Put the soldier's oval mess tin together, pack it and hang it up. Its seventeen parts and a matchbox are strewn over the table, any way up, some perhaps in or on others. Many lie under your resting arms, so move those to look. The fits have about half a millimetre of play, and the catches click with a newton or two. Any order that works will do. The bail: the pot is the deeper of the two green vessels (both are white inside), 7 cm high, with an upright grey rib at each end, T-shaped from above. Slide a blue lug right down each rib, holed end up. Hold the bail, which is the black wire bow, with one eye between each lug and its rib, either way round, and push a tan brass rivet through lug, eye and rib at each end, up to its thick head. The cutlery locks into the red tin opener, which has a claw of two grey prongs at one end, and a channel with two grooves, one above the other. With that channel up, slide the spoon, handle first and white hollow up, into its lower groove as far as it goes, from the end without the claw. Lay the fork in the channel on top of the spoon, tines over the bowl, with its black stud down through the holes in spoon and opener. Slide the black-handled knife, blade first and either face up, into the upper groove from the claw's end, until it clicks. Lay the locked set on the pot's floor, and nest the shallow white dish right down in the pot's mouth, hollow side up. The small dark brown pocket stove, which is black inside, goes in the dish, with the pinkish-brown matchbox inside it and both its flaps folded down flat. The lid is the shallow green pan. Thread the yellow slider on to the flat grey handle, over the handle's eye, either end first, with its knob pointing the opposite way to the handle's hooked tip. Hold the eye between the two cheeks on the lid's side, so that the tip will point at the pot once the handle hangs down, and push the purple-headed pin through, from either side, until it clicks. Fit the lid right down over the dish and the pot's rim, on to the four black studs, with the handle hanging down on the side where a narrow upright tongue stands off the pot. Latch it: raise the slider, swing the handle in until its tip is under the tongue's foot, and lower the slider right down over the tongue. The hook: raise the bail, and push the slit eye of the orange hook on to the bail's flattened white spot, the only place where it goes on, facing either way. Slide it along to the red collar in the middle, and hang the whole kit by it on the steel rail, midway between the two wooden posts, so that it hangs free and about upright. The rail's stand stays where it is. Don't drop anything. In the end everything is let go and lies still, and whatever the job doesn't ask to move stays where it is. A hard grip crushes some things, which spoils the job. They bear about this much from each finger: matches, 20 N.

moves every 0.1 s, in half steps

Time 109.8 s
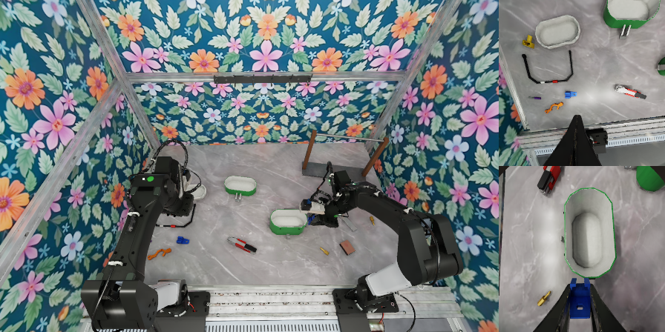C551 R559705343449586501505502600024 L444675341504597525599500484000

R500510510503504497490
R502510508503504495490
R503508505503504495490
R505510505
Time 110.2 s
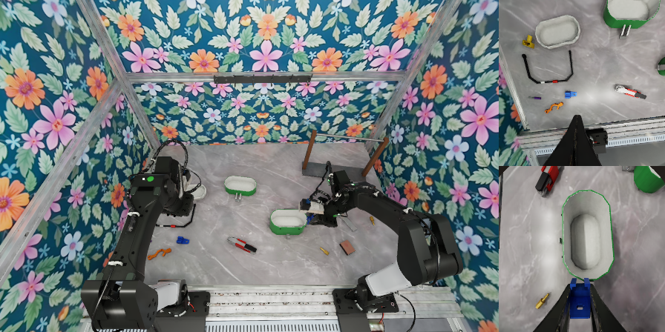C551 R558705343448585502505501600024 L444675341504597525599500484000

R505510505
R507508504
R507508504
R507508503
R509492504
R509476504501502496490
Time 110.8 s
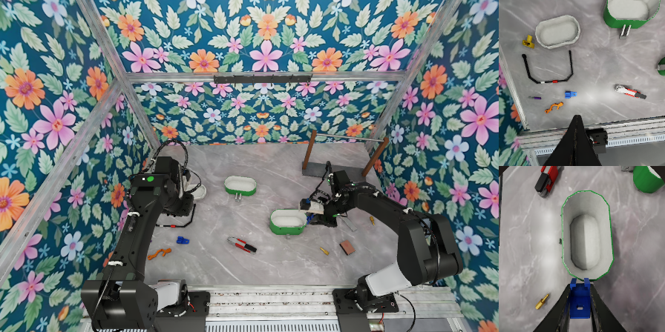C551 R558705344448585502506501600024 L444675341504597525599500484000

R522460513503498495490
R535446525505494495490
R526468525505492497490
R520498514503492497490
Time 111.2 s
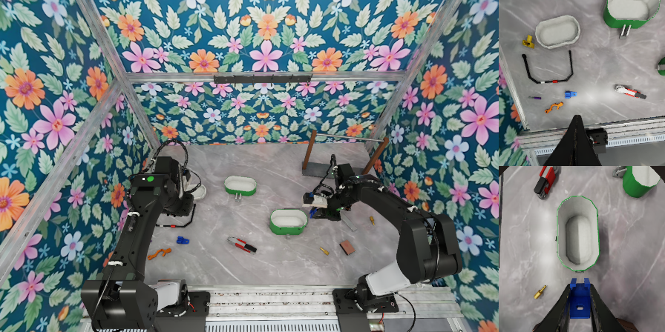C551 R561700347449586503504499600024 L444675341504597525599500484000

R508522498499492496490
R504524499500494498490
R503520503
R503512505
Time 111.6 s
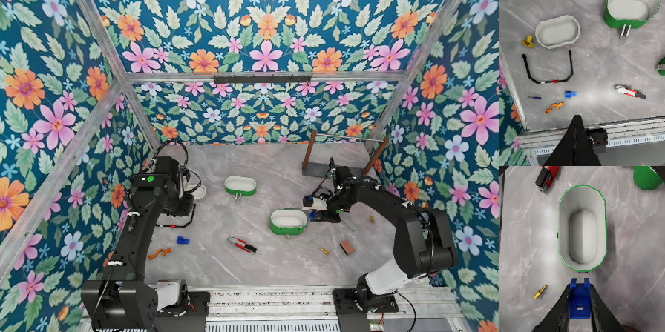C551 R561704346450586499502503600024 L444675341504597525599500484000

R500508508506498499490
R497508507506498499490
R493512506
R493514504
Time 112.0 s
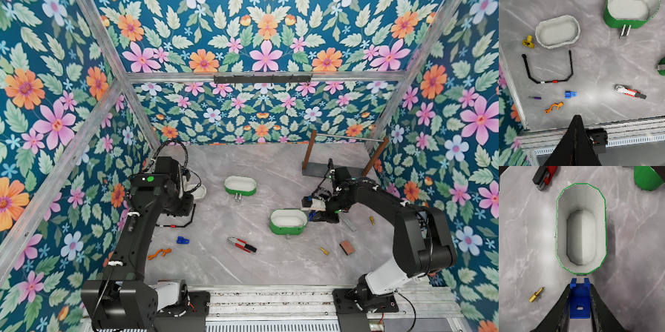C551 R560705346449586500501501600024 L444675341504597525599500484000

R495508505
R499504506
R502500508
R503500505
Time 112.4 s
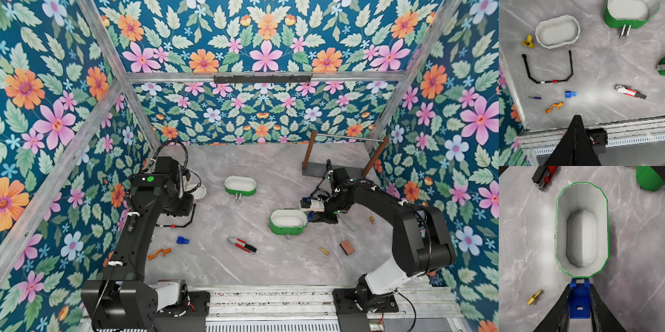C551 R560706346449586500501501600024 L444675341504597525599500484000

R503500503
R503500503
hold
hold
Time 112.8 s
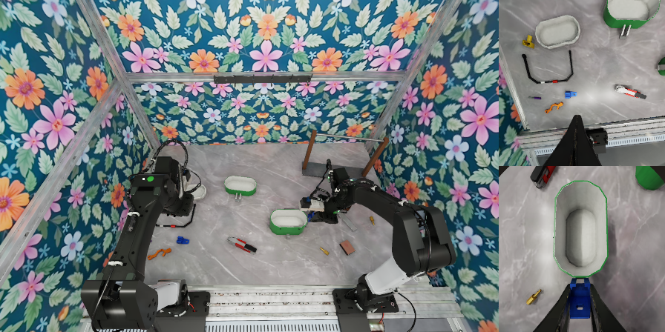C551 R560706347450587500501500600024 L444675341504597525599500484000

hold
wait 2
R498502500
R494506501
R496508501
